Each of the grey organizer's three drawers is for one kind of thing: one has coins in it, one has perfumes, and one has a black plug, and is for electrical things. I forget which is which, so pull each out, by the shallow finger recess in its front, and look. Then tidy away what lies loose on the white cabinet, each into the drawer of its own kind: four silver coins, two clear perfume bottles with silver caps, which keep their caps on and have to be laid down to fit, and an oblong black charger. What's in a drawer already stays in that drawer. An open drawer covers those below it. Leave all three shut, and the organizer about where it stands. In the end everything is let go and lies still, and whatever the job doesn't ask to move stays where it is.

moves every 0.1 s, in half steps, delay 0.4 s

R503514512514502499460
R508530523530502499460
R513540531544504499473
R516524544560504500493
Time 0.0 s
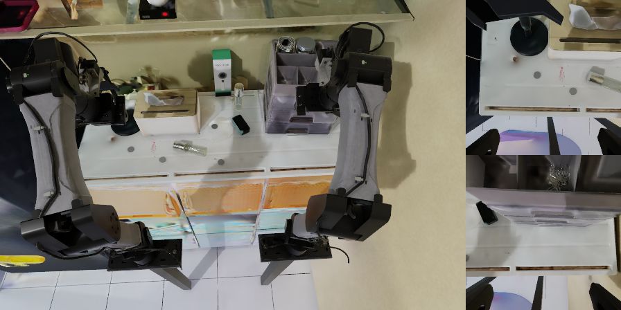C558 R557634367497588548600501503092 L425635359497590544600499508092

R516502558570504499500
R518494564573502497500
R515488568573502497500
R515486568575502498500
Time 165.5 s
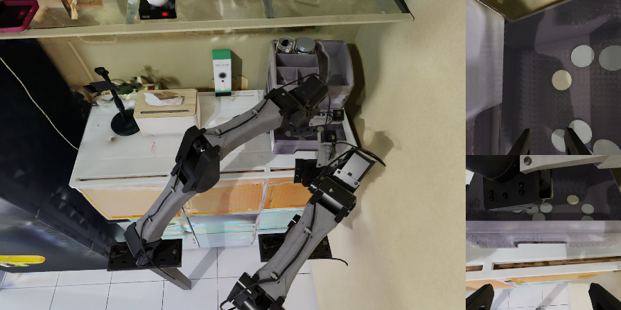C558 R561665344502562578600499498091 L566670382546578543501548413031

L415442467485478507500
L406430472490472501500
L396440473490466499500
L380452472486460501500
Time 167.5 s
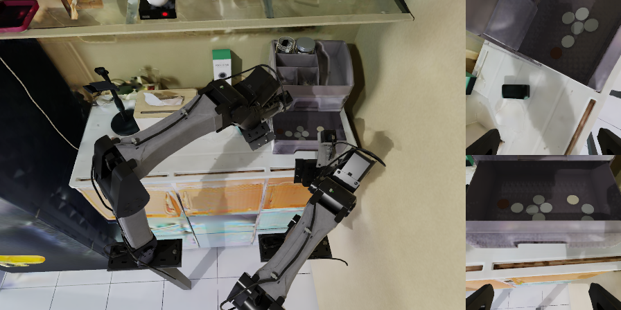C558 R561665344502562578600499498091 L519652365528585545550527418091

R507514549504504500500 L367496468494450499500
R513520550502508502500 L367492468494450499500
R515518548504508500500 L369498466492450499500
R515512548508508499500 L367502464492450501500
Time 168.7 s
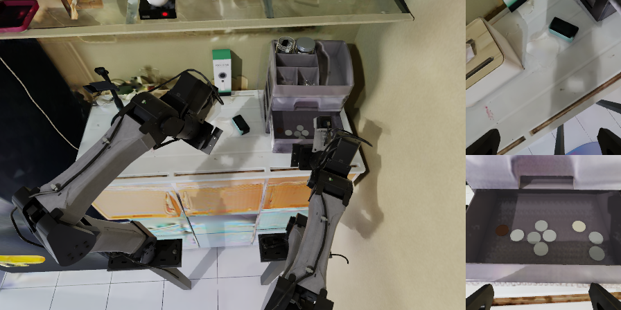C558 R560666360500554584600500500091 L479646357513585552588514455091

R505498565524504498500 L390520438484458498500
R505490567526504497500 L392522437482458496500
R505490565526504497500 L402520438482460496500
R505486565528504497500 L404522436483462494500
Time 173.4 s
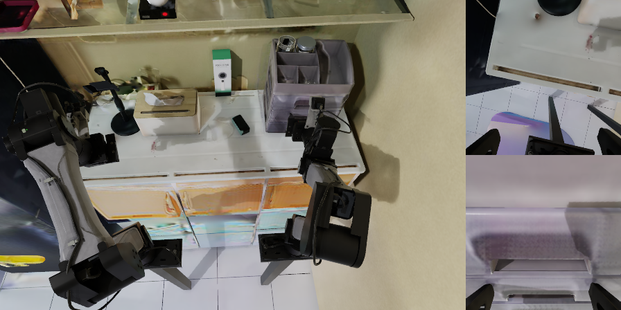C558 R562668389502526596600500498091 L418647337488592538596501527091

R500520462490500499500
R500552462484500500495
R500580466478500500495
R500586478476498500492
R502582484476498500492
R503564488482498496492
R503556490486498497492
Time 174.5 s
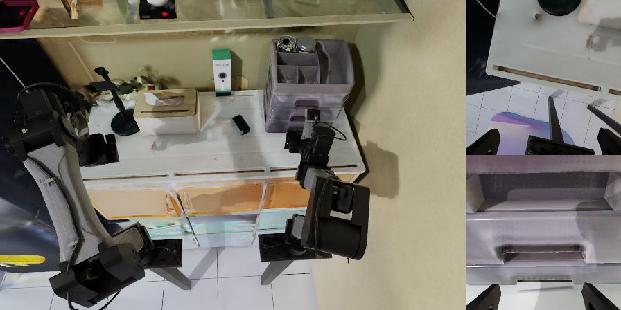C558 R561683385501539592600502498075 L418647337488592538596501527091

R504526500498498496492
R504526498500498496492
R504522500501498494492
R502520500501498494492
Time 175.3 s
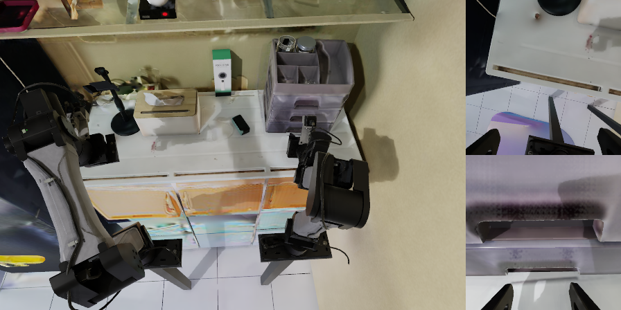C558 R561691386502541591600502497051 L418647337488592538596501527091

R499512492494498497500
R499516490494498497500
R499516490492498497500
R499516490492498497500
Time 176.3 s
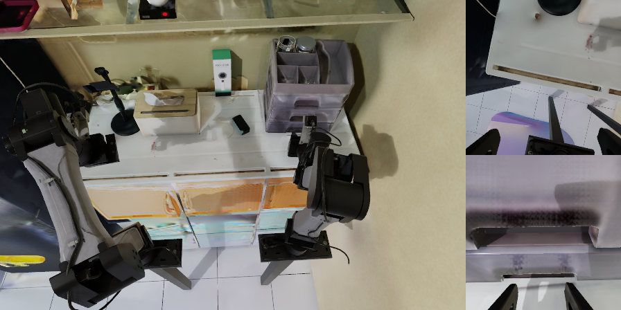C558 R562690387503538593600501497046 L418647337488592538596501527091

R497516490492496499500
R497516490492496499500
R497516490492496499500
R495514491494496499500
R497510492
R496506496
R498502498
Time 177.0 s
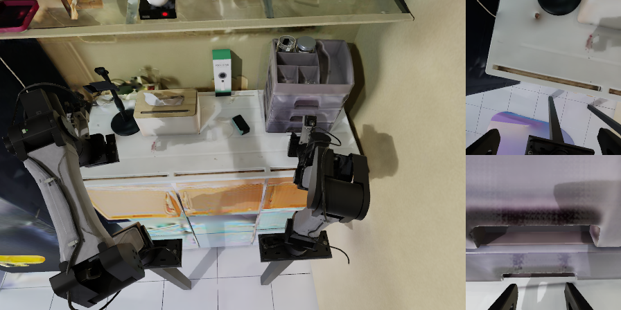C558 R562691386503539592600500497046 L418647336488592538596501527091

hold
hold
hold
hold
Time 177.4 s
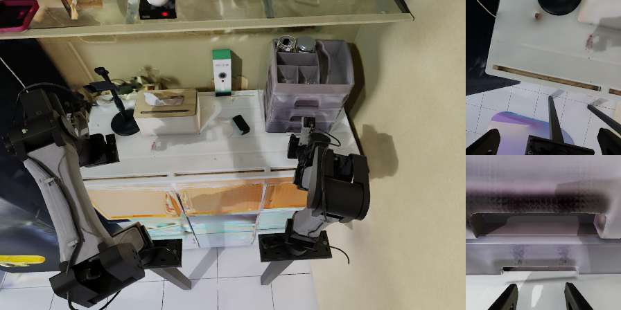C558 R562692386503540591600499497046 L418647336488592538596501527091

hold
R499500506504498500500
R501500514508498501500
R501500514508500501500
R502494518512500499500
R502490520514500499500
R502490518512500499500
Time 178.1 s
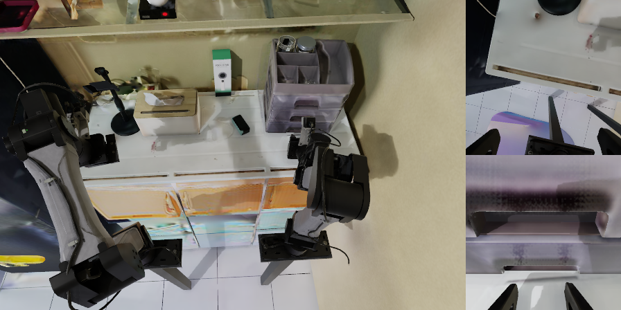C558 R561693386501541591600500498046 L418647336488592538596501527091

R502492520512502499500
R502492520510502501500
R502492522508502501500
R502492520506502501500
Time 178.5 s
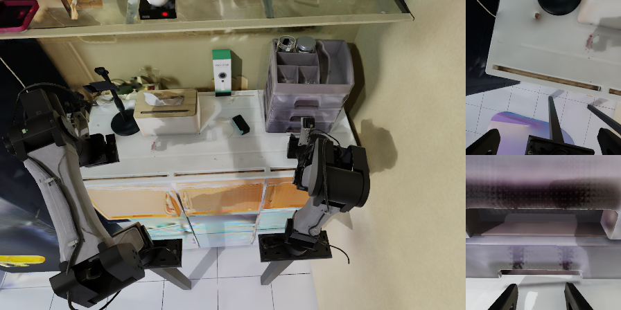C558 R562693388501537593600500499046 L418647336488592538596501527091

R502494518
R502494518
R502494516
R503494514
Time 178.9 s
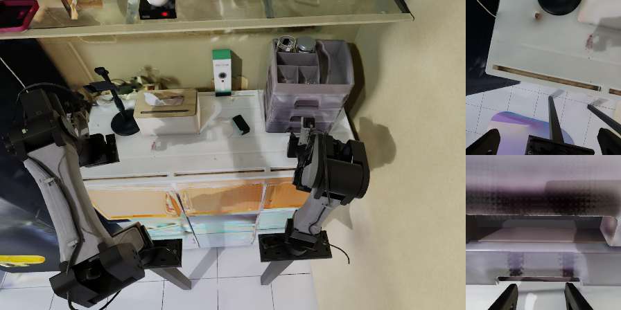C558 R562693389501535594600500499046 L418647336488592538596501527091

R503494514
R503494514
R503494514
R503494514
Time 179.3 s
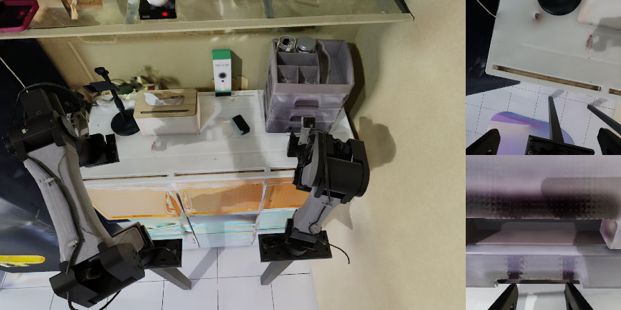C558 R562693389501534594600500499046 L418647336488592538596501527091

R503494514
R501494512
R499496508
R499494506
R500496504
R500496504
R500496504
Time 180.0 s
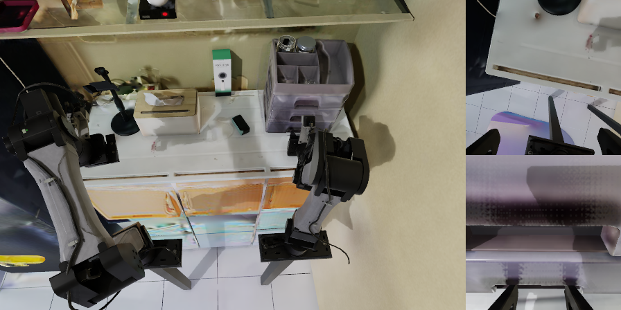C558 R562693390501534594600500499046 L418647336488592538596501527091

R500496504
R500496504
R500496504
R500496504
R500496504
R500496504
R500496504
R500496504
R500496504502500500540
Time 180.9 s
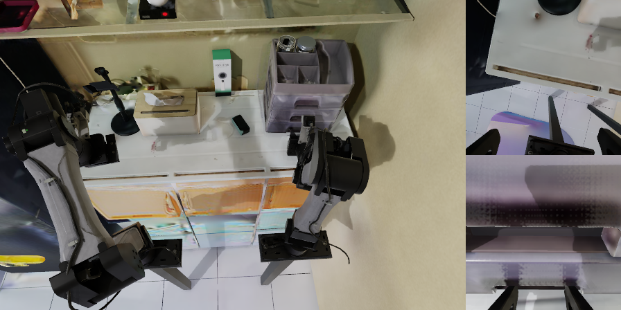C558 R562693391502534594600500498046 L418647336488592538596501527091

R500496504502500500540
R502496502502500500528
R502496502500500500528
R502496502500500500528
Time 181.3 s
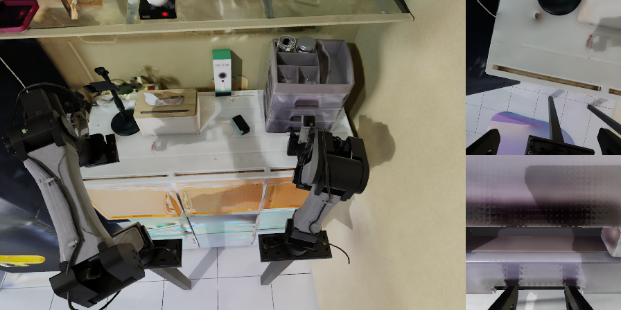C558 R562693391502533594600500498063 L418647336488592538596501527091

R501496490500500500528
R502498478498500500528
R502498458494500499528
R500498440492500501528
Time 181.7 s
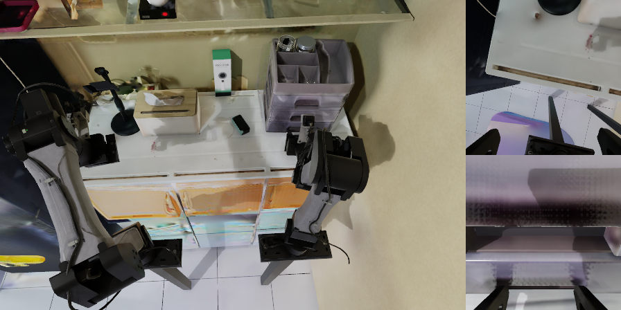C558 R562693391502533594600500498063 L418647336488592538596501527091

R498500419488498501528
R499500413488498501528
R499500409488498501527
R499502411488498501527
R498502438492496501527
R498502445492496501527
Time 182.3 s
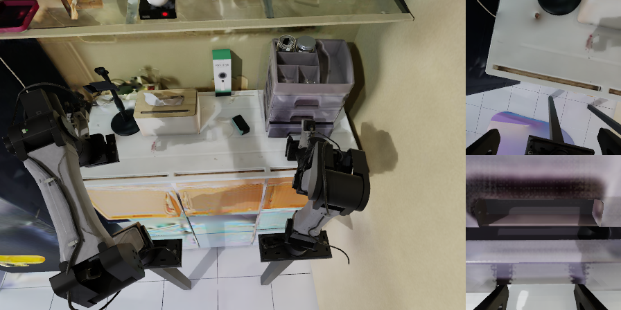C558 R562692382503538592600500497064 L418647336488592538596501527091

R497502449494496501526
R498502443494498501526
R499502456496498500526
R498502464496498500526
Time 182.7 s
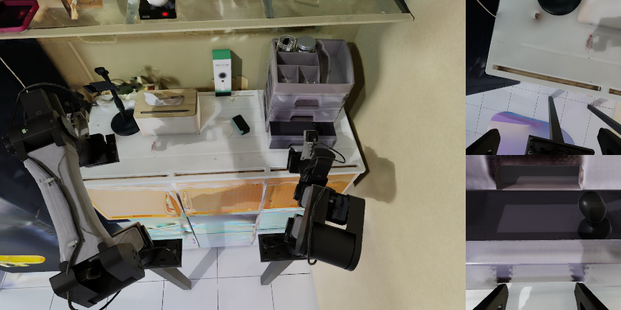C558 R562692371503543590600500497065 L418647336488592538596501527091

R497502470496498500526
R495504469496496502515
R491518467492494503500
R492524465489494505500
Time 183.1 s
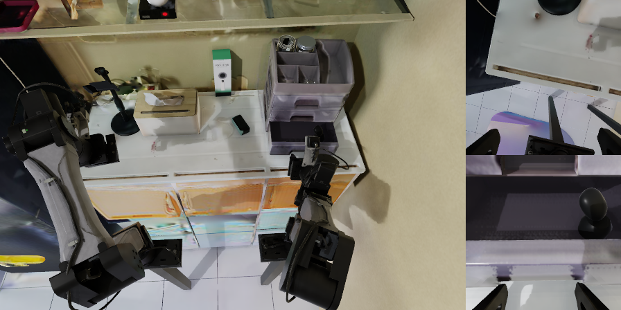C558 R562692365503546589600500497077 L418647336488592538596501527091

R489522467490494503500
R487520467490494503500
R487522472492492503500
R488522479492494503500
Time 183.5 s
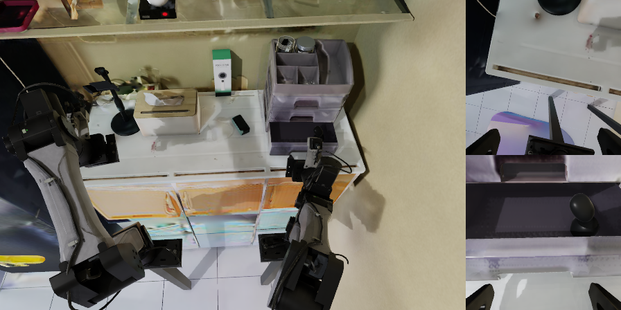C558 R563690362505545589600499495091 L418647336488592538596501527091

R488520485494494503500
R487516487494494503500
R489514489496494504500
R491512489498494502500
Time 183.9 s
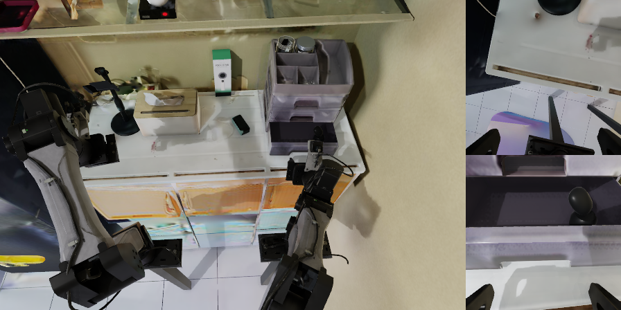C558 R563690360505546589600498495091 L418647336488592538596501527091

R491510491498494502500
R491510491498494502500
R491510491
R491508491
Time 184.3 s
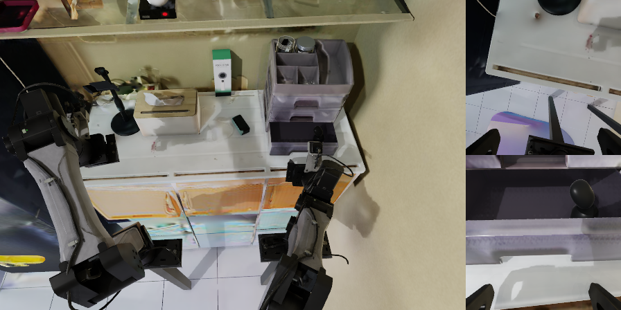C558 R563691359504548588600499496091 L418647336488592538596501527091

R491508491
R491508491
R491510491
R491510491
R491510491
R491508491
R488504499500492502494
R487500507502492502494
R489498509502492500488
R494494516504494500488
R496488522508496499488
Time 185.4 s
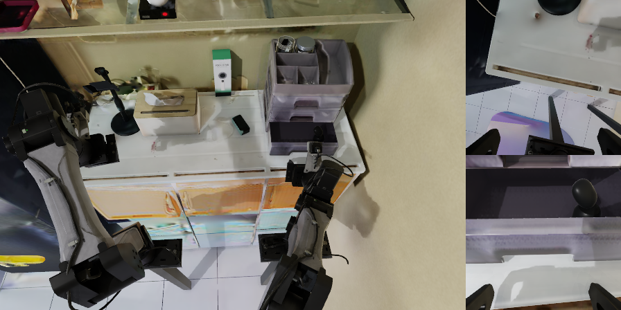C558 R562691359503548588600499497089 L418647336488592538596501527091

R498484522510496497488
R500480522510498497488
R504480522510500497488
R504482522510502497488
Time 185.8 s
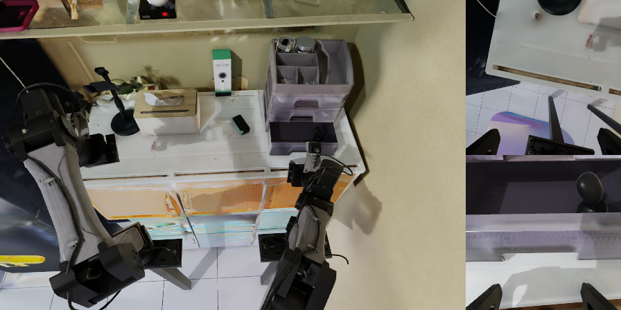C558 R561693360501550587600501498072 L418647336488592538596501527091

R506480521510502497488
R508480517510504497492
R509484511508504497500
R507486507506504497500
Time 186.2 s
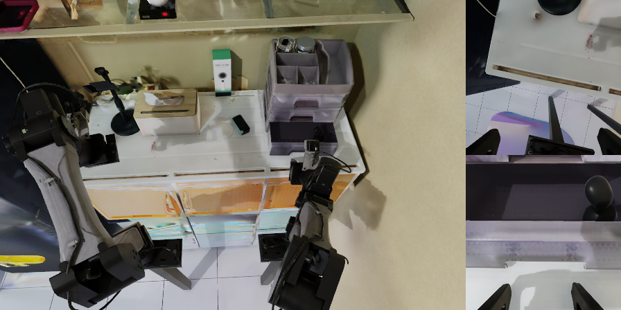C558 R560693362499549587600501501054 L418647336488592538596501527091

R507486507506504499500
R508488505504504498500
R508488505504504498500
R508488505
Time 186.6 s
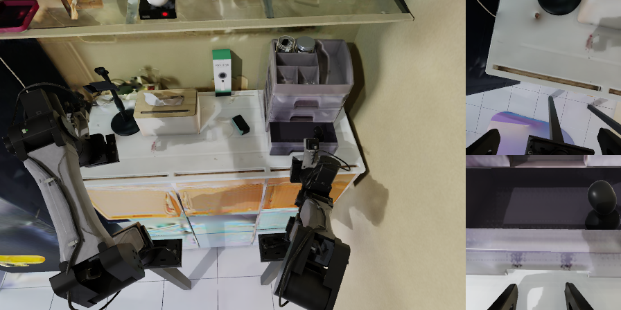C558 R560693364498548588600501501046 L418647336488592538596501527091

R508488505504504498500
R508488505504504498500
R508488505504504498500
R508488505504504498500
R506488505
R506488505
R506488505
R504488504
R507488509506502497500
R511486513507504495500
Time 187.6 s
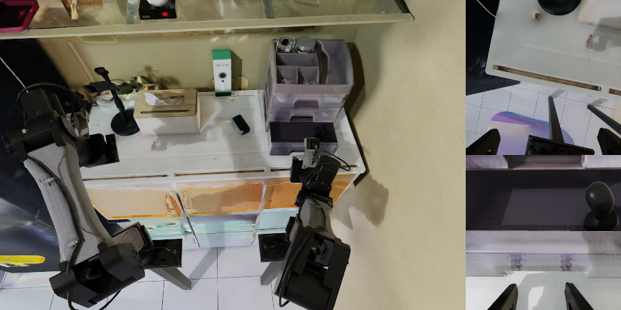C558 R561693364499548588600501500046 L418647336488592538596501527091

R510486517509504495500
R506486519508504497500
R506486519508504497500
R506486519508502497500
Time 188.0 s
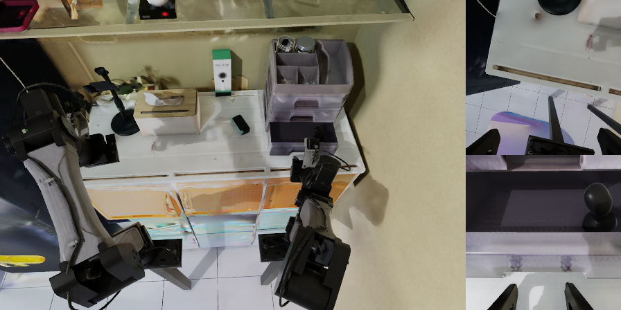C558 R561692364500546589600500500046 L418647336488592538596501527091

R506486517508502499500
R505488515508502499500
R505484513508502499500
R503486508506502497500
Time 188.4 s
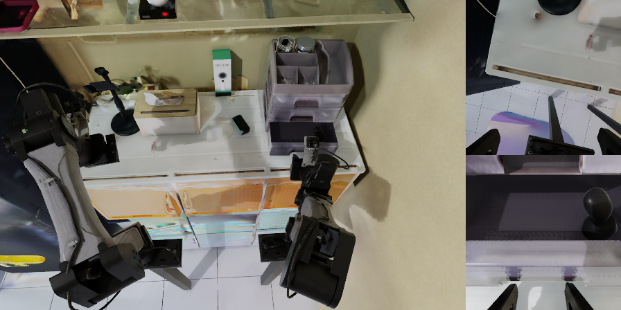C558 R561693366501546589600500499046 L418647336488592538596501527091

R503486508506502497500
R503486508506500497500
R503486506506500499500
R503486506506500499500
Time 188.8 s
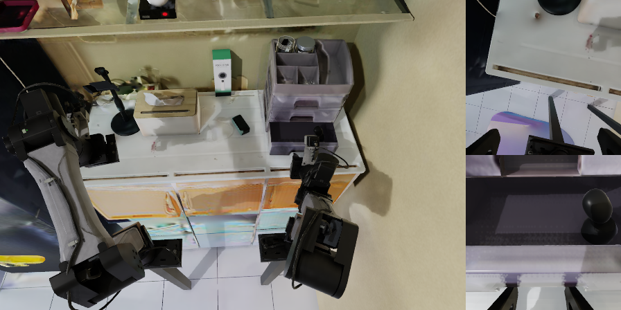C558 R561693367501545589600501498046 L418647336488592538596501527092

R503486506506500499500
R503486506506500497500
R503486506506500497500
R503486506506500497500
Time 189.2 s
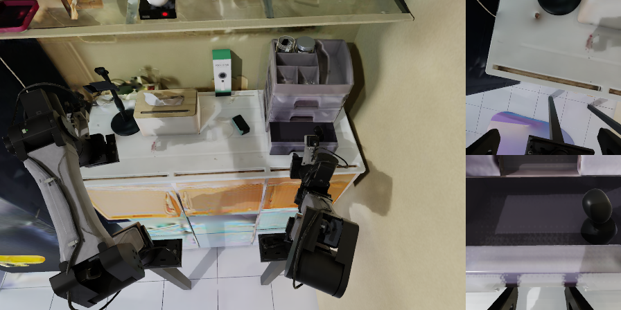C558 R562693367502545589600500498046 L418647336488592538596501527092

R503486506506500499500
R503486506506500499500
R503486506506500499500
R503486506506500499540
R503486506506500499540
R504488504504500498527
R504488504504500498528
R501488506504500498528
R501490490502500498528
R500492476500500498528
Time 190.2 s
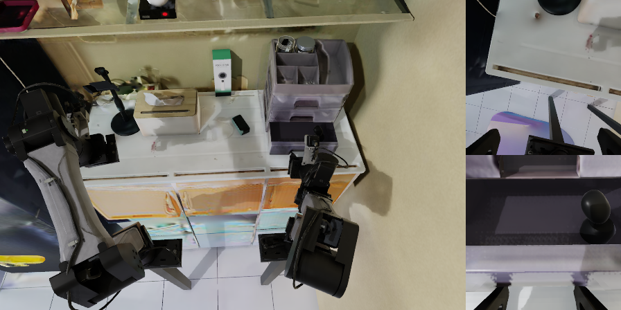C558 R562693367502545589600500498063 L418647336488592538596501527092

R501494472498500498528
R499498470498498498528
R499502474498498500527
R498500476498498500527
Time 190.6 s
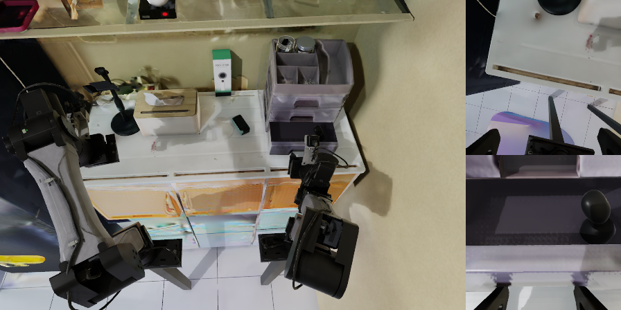C558 R562692366502545589600500497063 L418647336488592538596501527092

R498502476498498500527
R498502478498498500527
R496502478498498500527
R496504478498498500527
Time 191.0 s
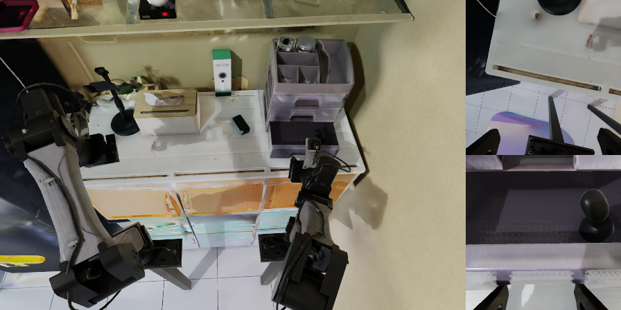C558 R562692362502547588600500497064 L418647336488592538596501527092

R498504484498496500527
R497504490500496500526
R497504494500496500526
R496504496500498500526
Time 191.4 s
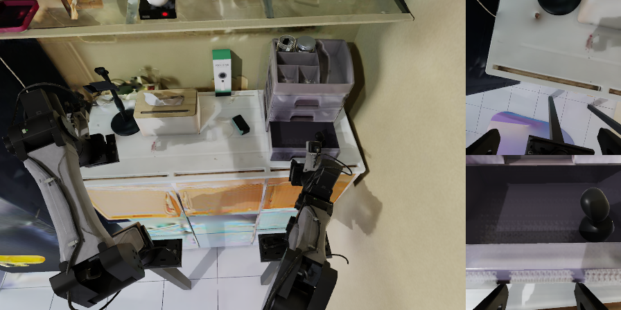C558 R562692359503549587600500497064 L418647336488592538596501527092

R496504496500498500526
R498504496500498500526
R498504496500498500526
R498504496500498500526
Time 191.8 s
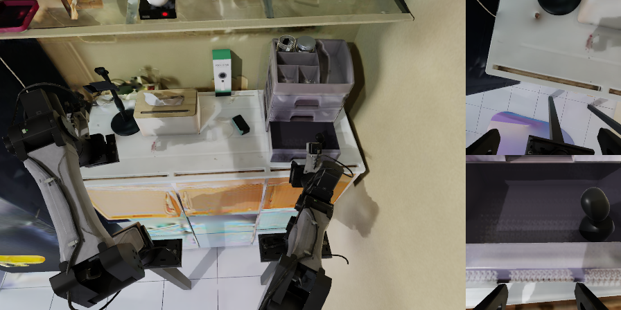C558 R562692359502549587600500497065 L418647336488592538596501527092

R496504496500498500526
R496504496500498500526
R498504496500498500526
R498504496500498500526
R498504496500498500526
R496504496500498500496
R498504496
R498504496
R497506494
R495506493
R495508493
R495510493
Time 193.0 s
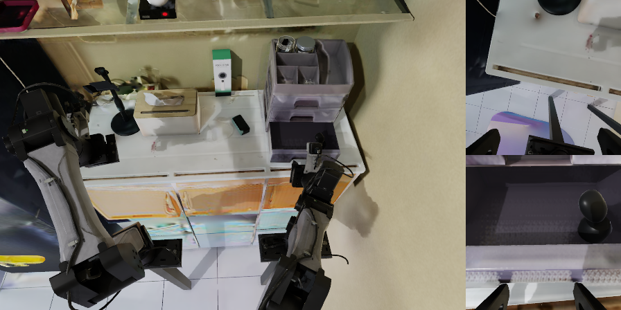C558 R562692359502548588600500497062 L418647336488592538596501527092

R495514493
R495514493
R493514493
R493512493
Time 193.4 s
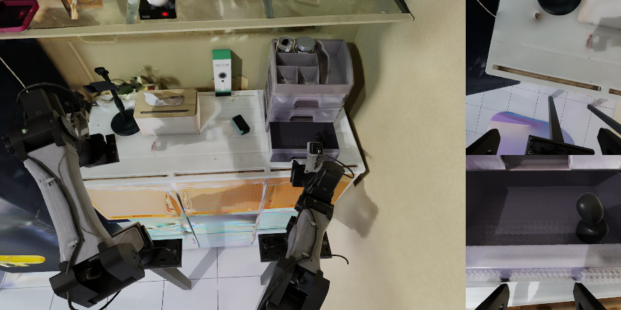C558 R562691359503547588600500497062 L418647336488592538596501527092

R495512493
R493514493
R493514493
R493514493
R493514493
R493514493
R493514493
R495514493
R495504467492498501500
R494494441488498503500
R474458441474494501500
R442434454457486504500
R408432474445476502500
R406450478440482496500
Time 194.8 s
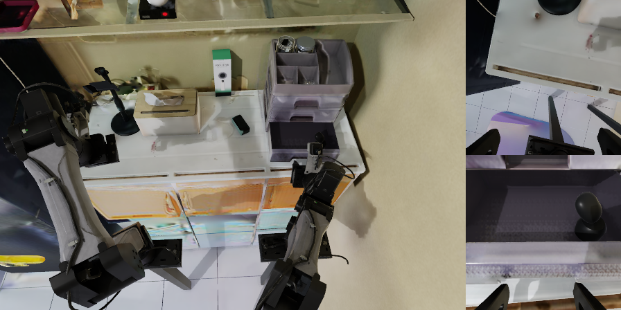C558 R564689356506545589600497495062 L418647336488592538596501527092

R429486489439496490500
R456498501443510484500
R476500514454518479500
R477500526462518478500
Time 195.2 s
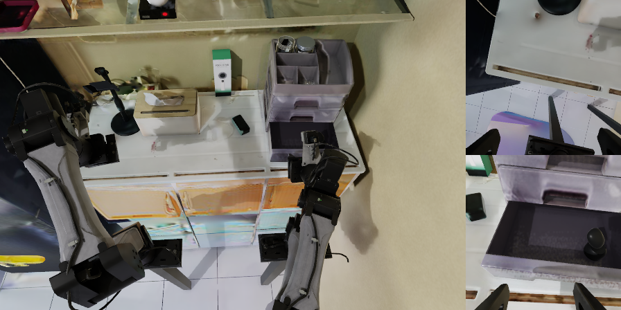C558 R548670355489554583598495517062 L418647336488592538596501527092

R470500535468512479500
R466504541470510479500
R485504527480510482500
R481506528480508482500
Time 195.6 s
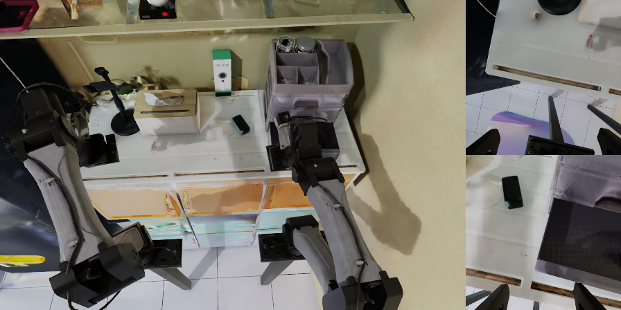C558 R536668358488574566597493525062 L418647336488592538596501527092

R477510532478506482500
R457514546474502479500
R475516530480502482500
R481518528480502482500
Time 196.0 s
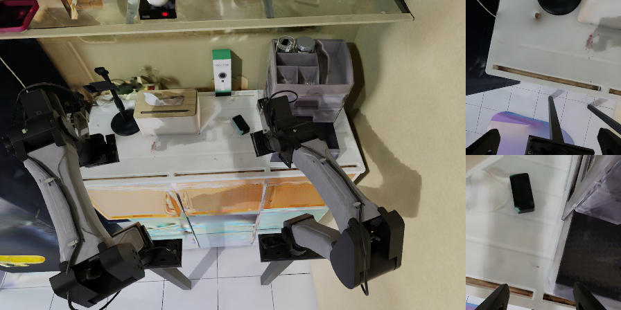C558 R529668365492582557596490527062 L418647336488592538596501527092

R482518534476500479500
R466522553472496477500
R479524532476498479500
R489528527474494479500
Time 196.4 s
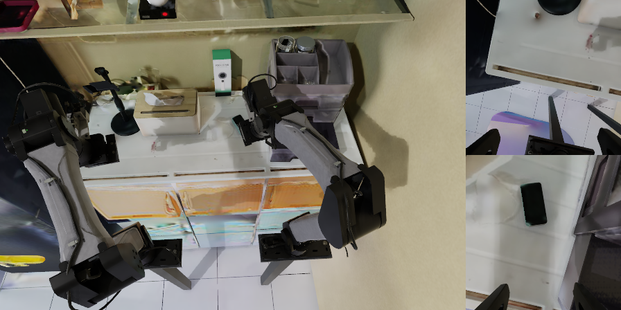C558 R521669373494587549594489531062 L418647336488592538596501527092

R497526526472492479500
R494526540472490479500
R497534530472492481500
R508532505474494483500
